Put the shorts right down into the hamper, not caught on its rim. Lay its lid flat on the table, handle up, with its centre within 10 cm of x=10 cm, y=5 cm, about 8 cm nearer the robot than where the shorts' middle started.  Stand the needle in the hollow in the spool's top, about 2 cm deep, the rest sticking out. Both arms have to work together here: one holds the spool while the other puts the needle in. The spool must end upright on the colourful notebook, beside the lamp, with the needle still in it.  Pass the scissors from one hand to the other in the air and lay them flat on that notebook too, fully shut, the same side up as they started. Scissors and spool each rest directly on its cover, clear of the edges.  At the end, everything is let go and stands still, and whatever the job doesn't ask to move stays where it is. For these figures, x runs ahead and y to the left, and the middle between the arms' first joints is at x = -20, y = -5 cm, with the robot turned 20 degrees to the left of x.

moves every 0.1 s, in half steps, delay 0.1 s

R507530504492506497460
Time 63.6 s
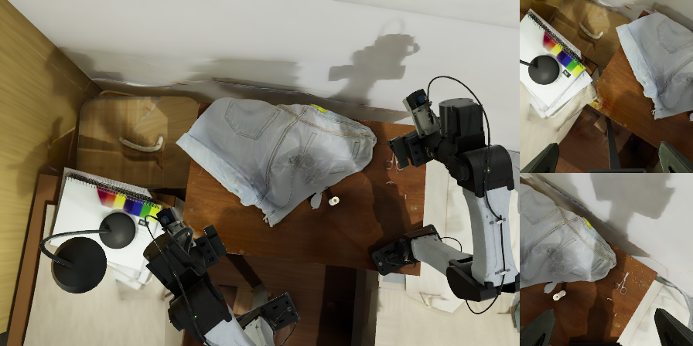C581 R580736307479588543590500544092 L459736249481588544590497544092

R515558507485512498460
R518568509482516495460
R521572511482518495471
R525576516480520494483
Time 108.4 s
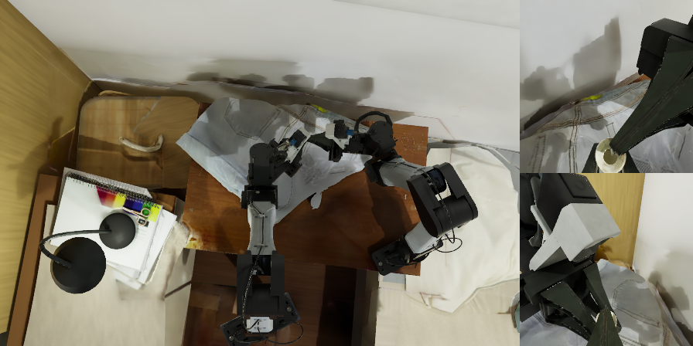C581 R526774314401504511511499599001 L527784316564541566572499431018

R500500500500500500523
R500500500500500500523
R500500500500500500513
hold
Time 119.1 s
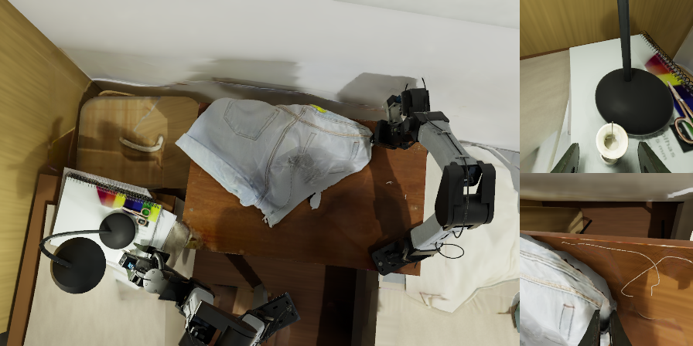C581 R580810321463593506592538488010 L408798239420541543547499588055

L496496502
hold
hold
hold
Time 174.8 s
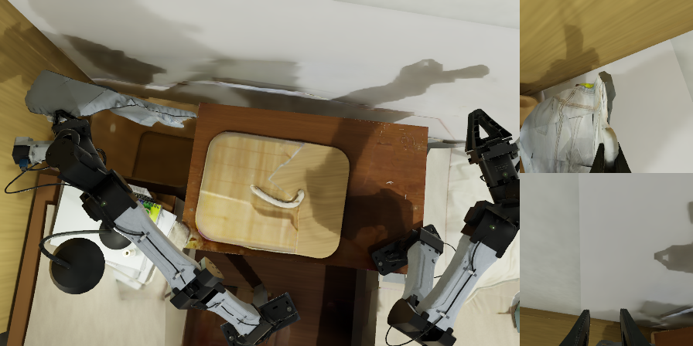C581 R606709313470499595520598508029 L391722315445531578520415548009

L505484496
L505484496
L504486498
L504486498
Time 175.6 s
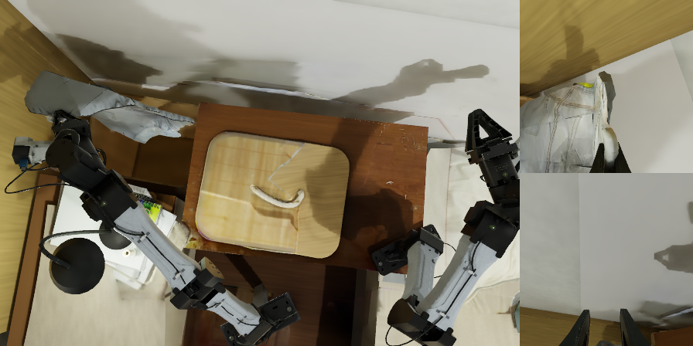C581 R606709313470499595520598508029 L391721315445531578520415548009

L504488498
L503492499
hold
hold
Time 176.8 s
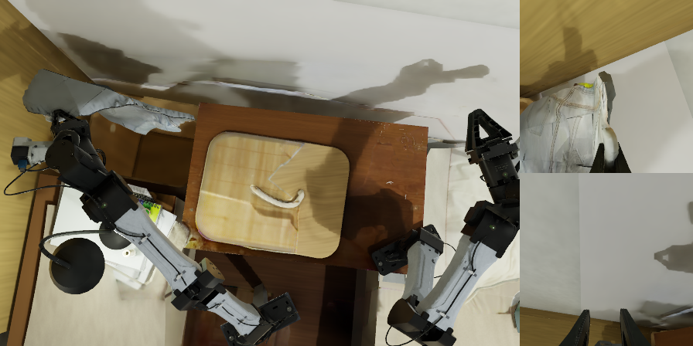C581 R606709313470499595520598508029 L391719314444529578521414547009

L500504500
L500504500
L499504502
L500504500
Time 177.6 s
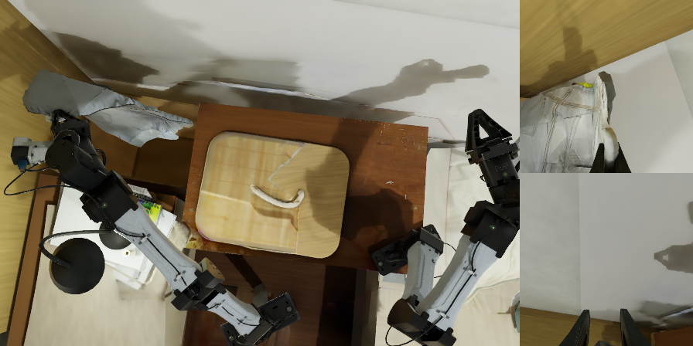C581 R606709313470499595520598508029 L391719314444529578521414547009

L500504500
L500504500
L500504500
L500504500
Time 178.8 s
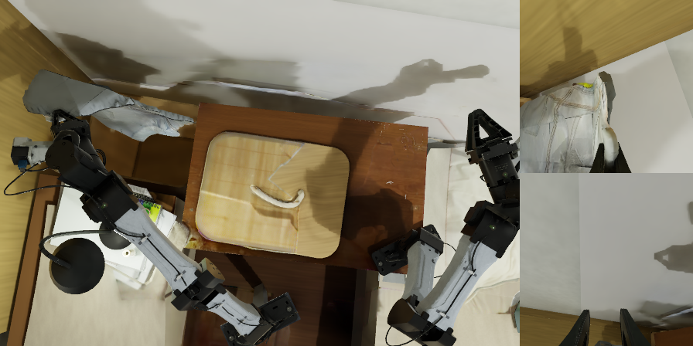C581 R606709313470499595520598508029 L391719314444529578521414547009

hold
hold
hold
hold
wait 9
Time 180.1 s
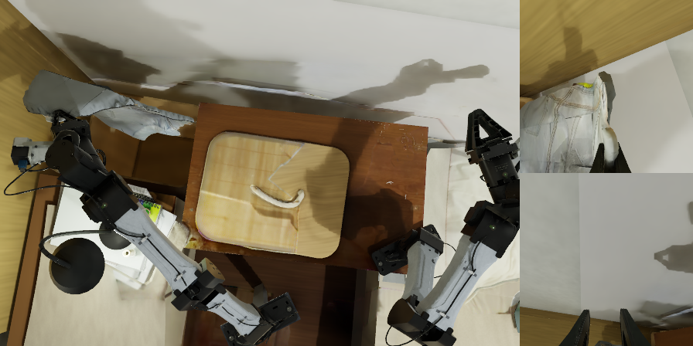C581 R606709313470499595520598508029 L391719314444529578521414547009

hold
L499504502
L499504502
L499506502
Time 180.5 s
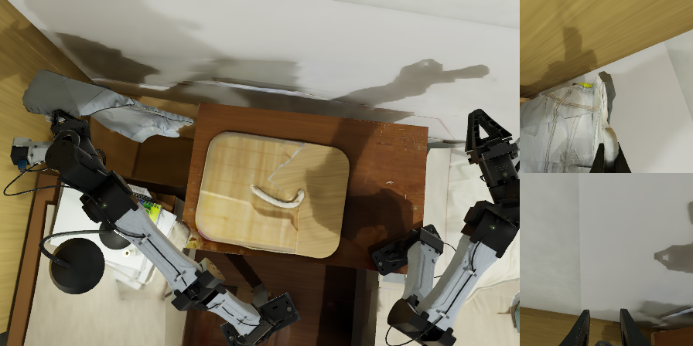C581 R606709313470499595520598508029 L391719314444529578521414547009

L497504501
L497506501
L499504502
L499506502
L499506502
L499506502
L487532506492506505491
L476560508485512509491
L468584513478518512491
L463618517469522511491
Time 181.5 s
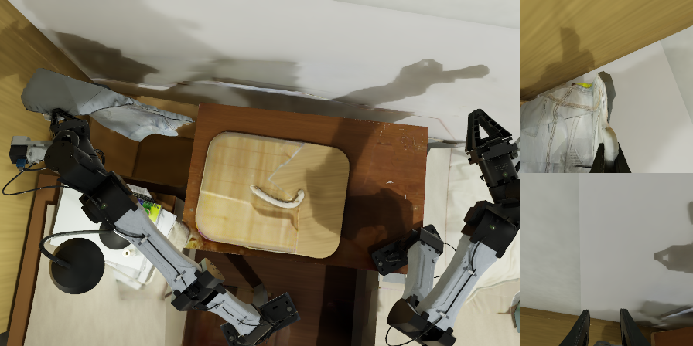C581 R606709313470499595520598508029 L391718314445527579526415547009

L465642521465528511491
L477632521469528508491
L489622521470532510491
L496612521471534512491
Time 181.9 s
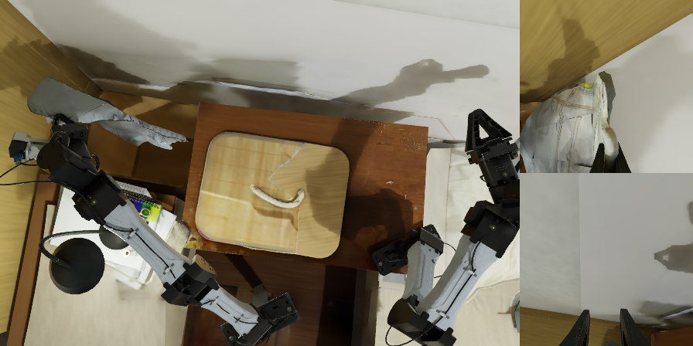C581 R606709313470499595520598508029 L386734316452536580534424555009

L499600521474532512491
L500606519475532513491
L502604520477532514491
L504598519476532515491
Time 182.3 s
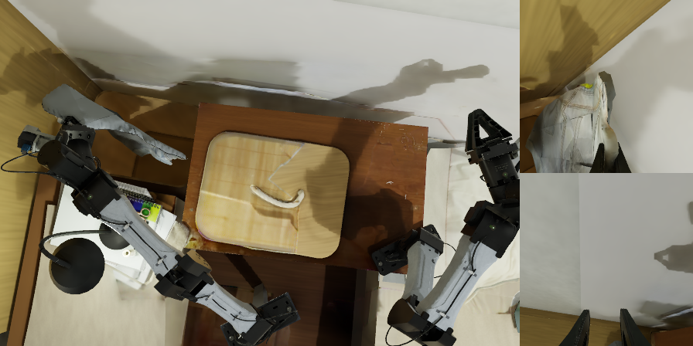C581 R606709313470499595520598508029 L385748319461543581546433558009

L505606522476530515491
L507614523477528514491
L510612525477526514491
L512578519484520511491
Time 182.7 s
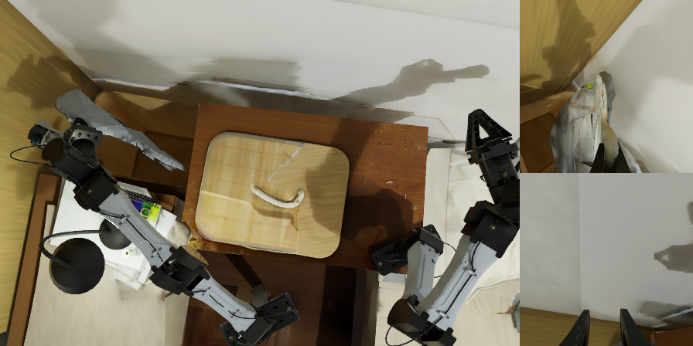C581 R606709313470499595520598508029 L385762322467550580556442559009

L510580521485516512491
L513584527487516513491
L517602532484514514491
L518604523481512507491
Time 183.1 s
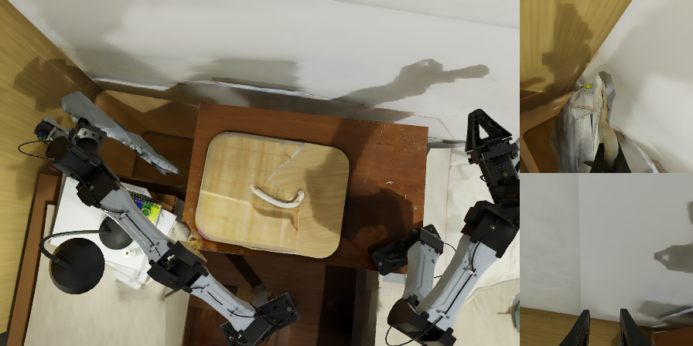C581 R606709313470499595520598508029 L384768324467550580564449558009

L518624521476508504491
L515630521478504505491
L514634523477502509491
L514608516481502507491
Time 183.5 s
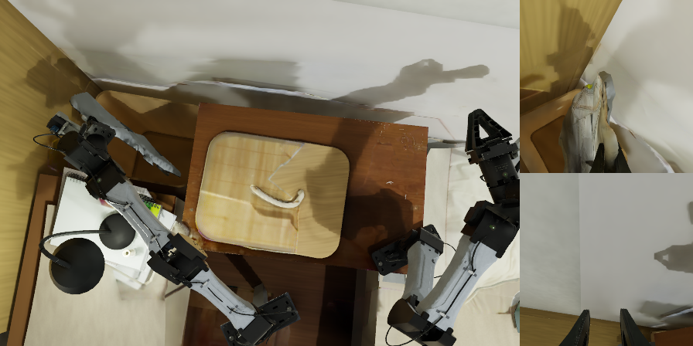C581 R606709313470499595520598508029 L385779328466553578567455559009

L516612512480502506491
L513616513480500509491
L509628515479496510491
L512614508480498506491
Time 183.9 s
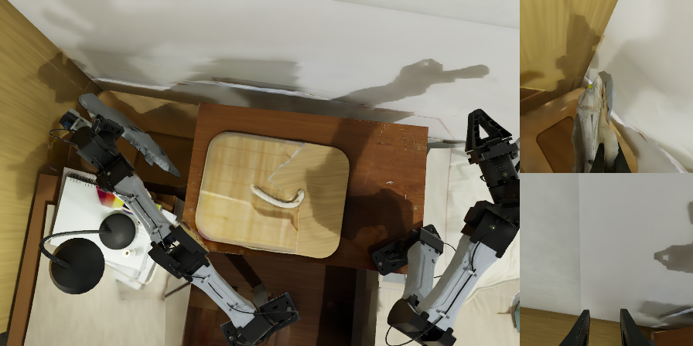C581 R606709313470499595520598508029 L386789332463554576569461561009

L517622504476496504491
L516622505477496507491
L515626507479494510491
L515606502480496509491
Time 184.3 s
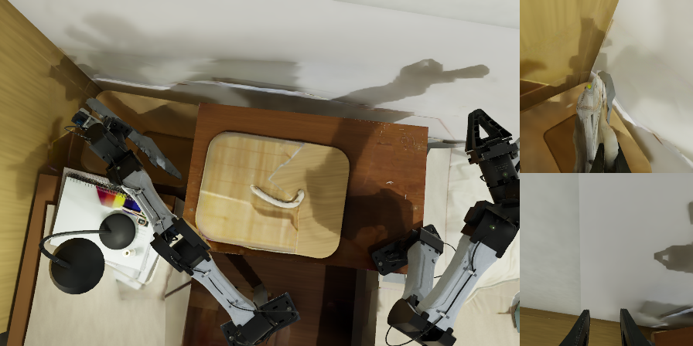C581 R606709313470499595520598508029 L387802335459557571568467566009

L515610498479496508491
L515614495477494507491
L515626495475492510491
L513604494479496508491
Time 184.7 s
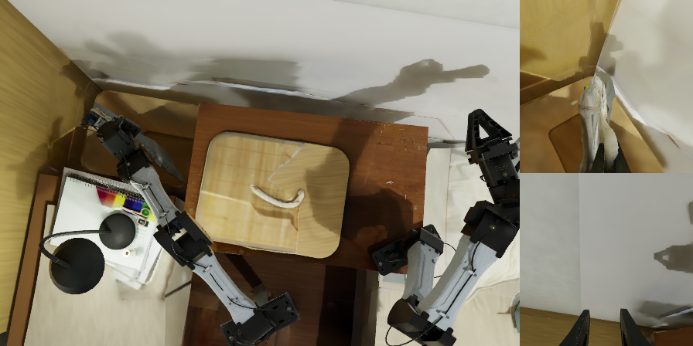C581 R606709313470499595520598508029 L389814336455560567566472569009

L513594494480496509491
L510582495483494513491
L509586494482492517491
L507572493484496514491
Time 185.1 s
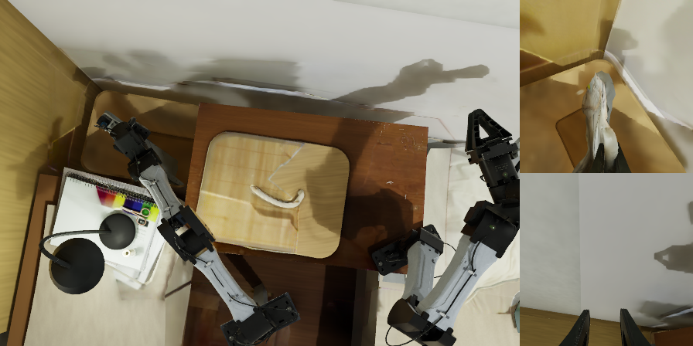C581 R606709313470499595520598508029 L392828336452563561564479573009

L513582487479496510491
L514588483479496510491
L513592480478494512491
L512580481479496510491
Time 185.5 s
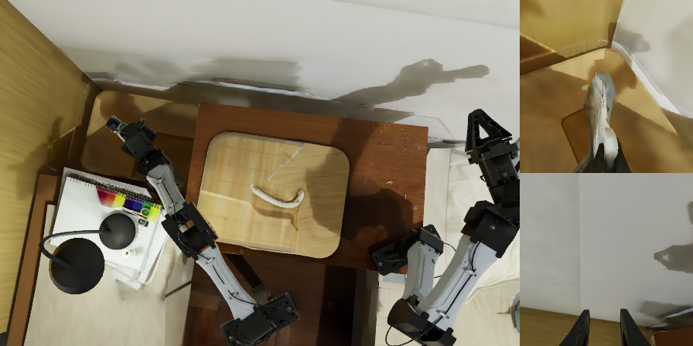C581 R606709313470499595520598508029 L393838335448565556563484576009

L513574480480496509491
L511562479480498509491
L510552480483498508491
L509548482485498509491
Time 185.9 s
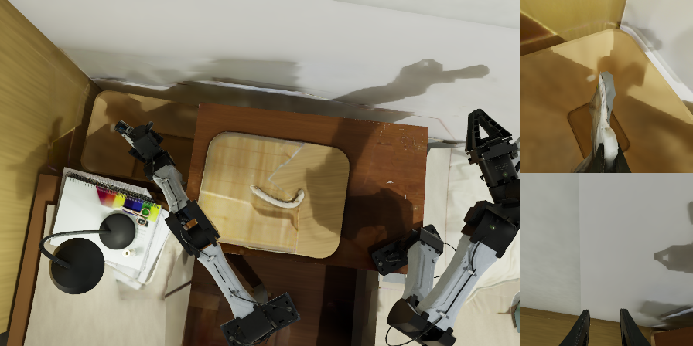C581 R606709313470499595520598508029 L395848333447568551561490578009

L508546484485500509491
L509548482484500506491
L509548482484500506491
L509546482484500506491
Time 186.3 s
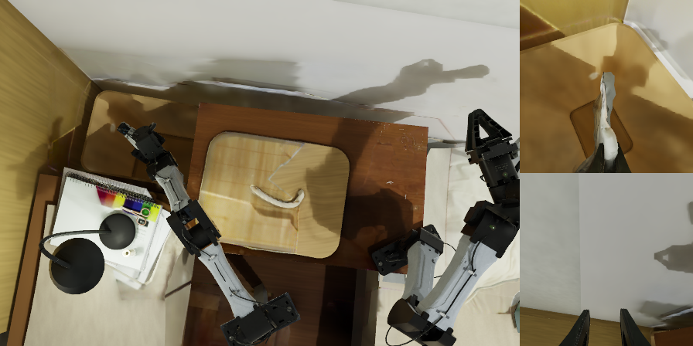C581 R606709313470499595520598508029 L396850332445568549560492579009

L510546480484500506491
L510546480484500506491
L510544480484500506491
L509540482485502505491
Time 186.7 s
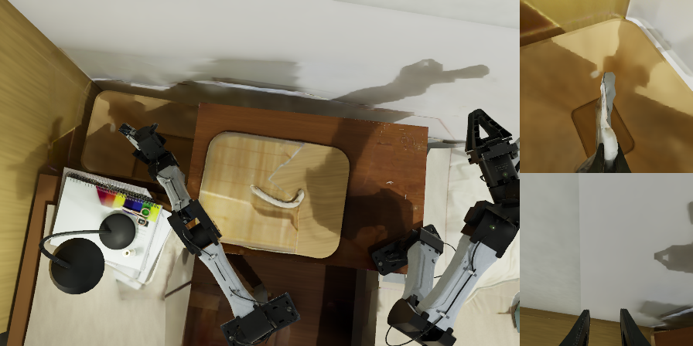C581 R606709313470499595520598508029 L396852332444568548560493580009

L508536484487502506491
L507532485487502506491
L507532485487502506491
L507532485487502506491
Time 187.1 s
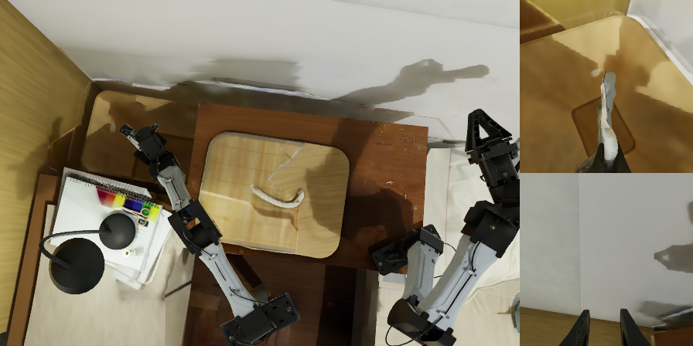C581 R606709313470499595520598508029 L397853331444568547560494580009

L507528485488502504491
L505522489492502502491
L501514491494500501491
L500510493
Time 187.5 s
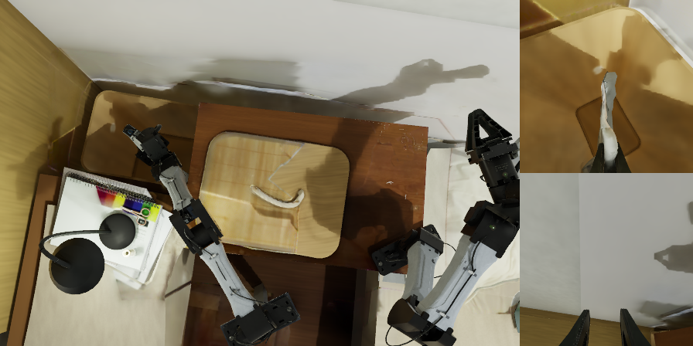C581 R606709313470499595520598508029 L397856331443569545561498579009

L500508493
L500504496
hold
hold
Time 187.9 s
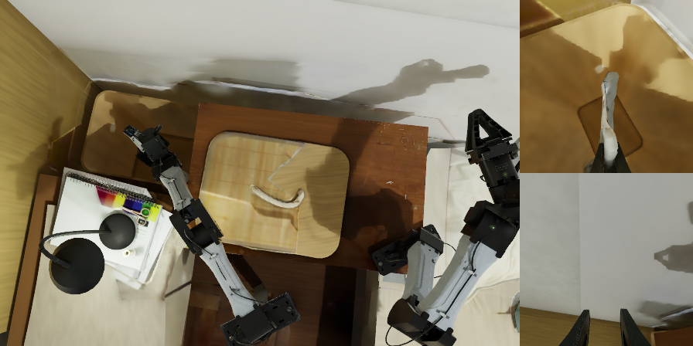C581 R606709313470499595520598508029 L397857330443569544561499580009

hold
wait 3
L501502498498500499535
L501502498498500499535
L501502498499500497522
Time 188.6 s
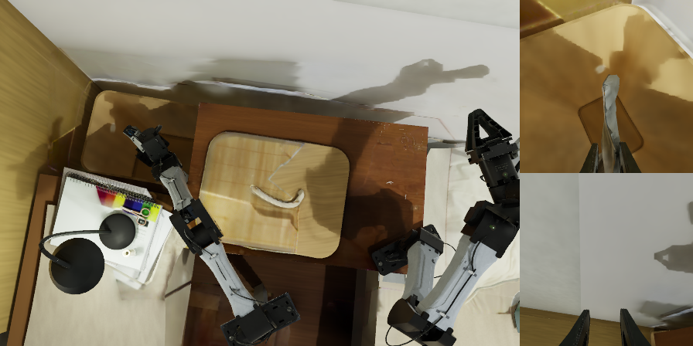C581 R606709313470499595520598508029 L397857330442569544560500580032

hold
hold
hold
L500492504
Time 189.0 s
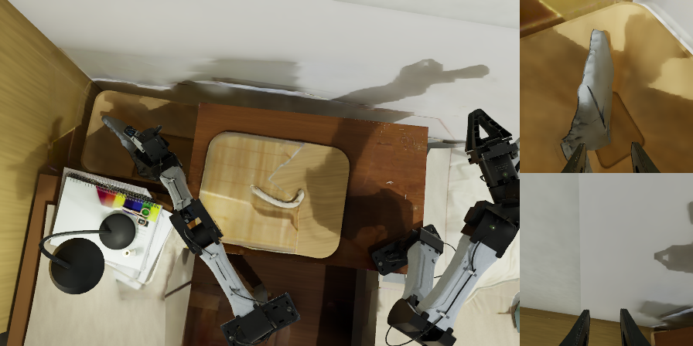C581 R606709313470499595520598508029 L397857329442569543560501580043

L500484507
L497468512
L494452517
L493428522506502502500
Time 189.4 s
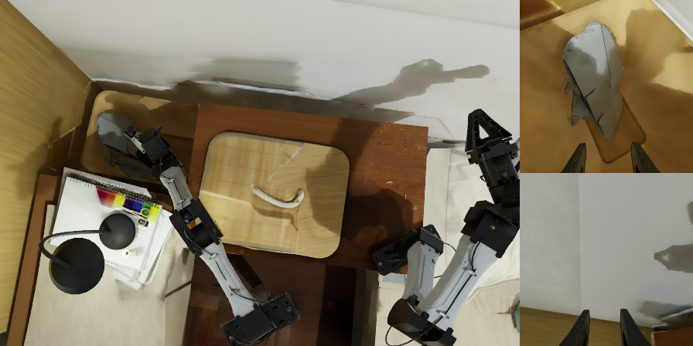C581 R606709313470499595520598508029 L398859328444572541560502580043

L491404530510504504500
L496378533511506502500
L501368532507508500500
L514372526504512498500
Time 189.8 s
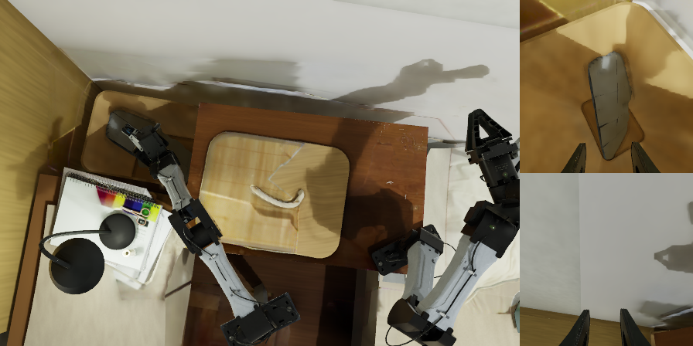C581 R606709313470499595520598508029 L398851329444572541561502579043

L523382519502516497500
L534394514500518493500
L536396514498520492500
L528420515500516496500
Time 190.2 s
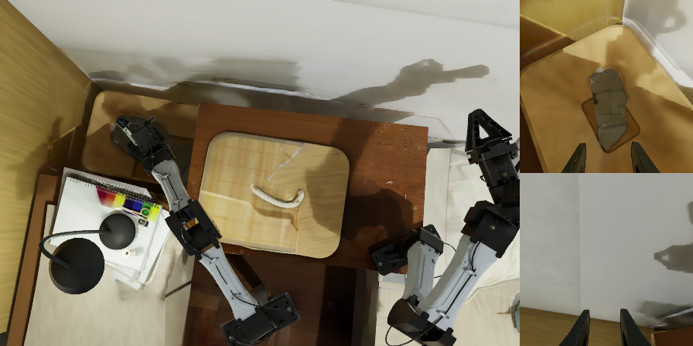C581 R606709313470499595520598508029 L400836330449575542564502577043

L518442516506510499500
L514466511503508499500
L512480508501506498500
L512478508
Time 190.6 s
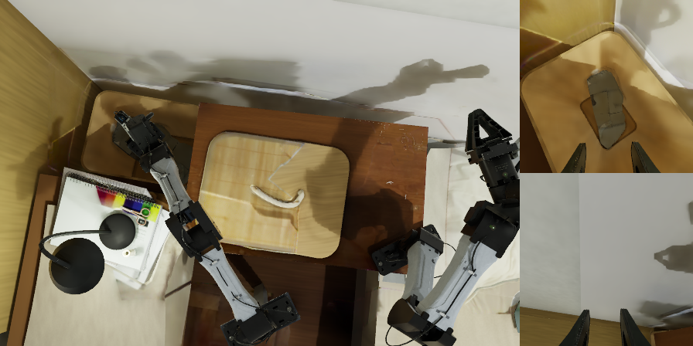C581 R606709313470499595520598508029 L401830331451576543567501574043

L511478509
L509478508
L504476509
L500478507
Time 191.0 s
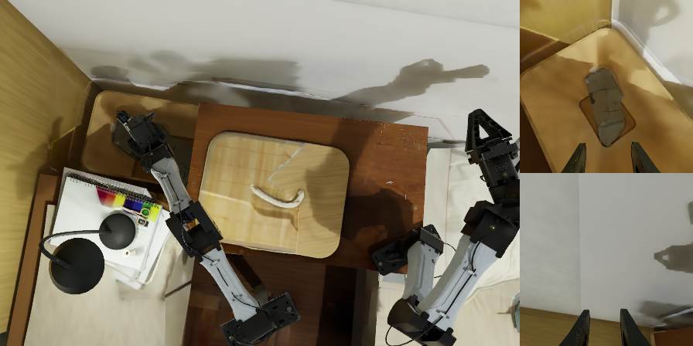C581 R606709313470499595520598508029 L403830331452576544568500573043

L498488503
L497496501
hold
hold
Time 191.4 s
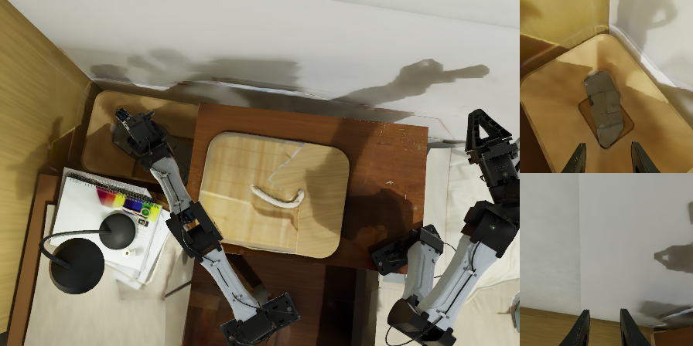C581 R606709313470499595520598508029 L403827332452575546569500572043

hold
hold
hold
hold
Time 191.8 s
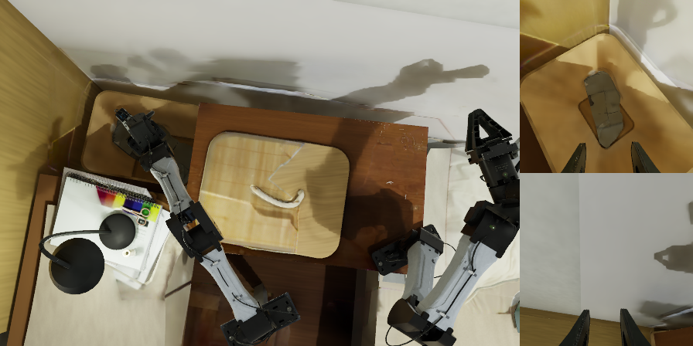C581 R606709313470499595520598508029 L403827332452575545569500572043

hold
hold
hold
hold
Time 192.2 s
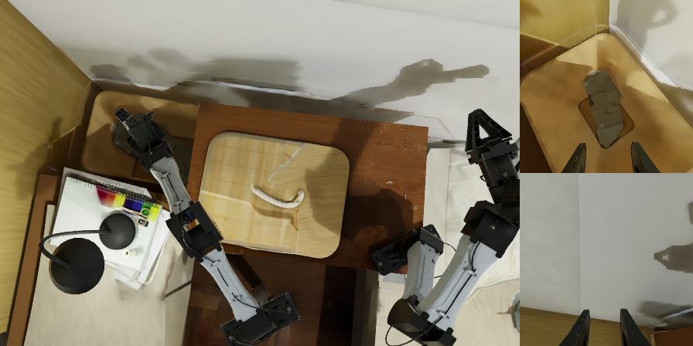C581 R606709313470499595520598508029 L403827332452575545569500572043

hold
hold
hold
hold
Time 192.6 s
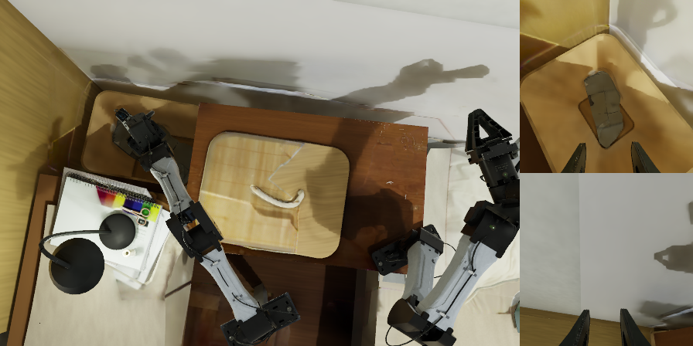C581 R606709313470499595520598508029 L403827332452575545569500572043

done
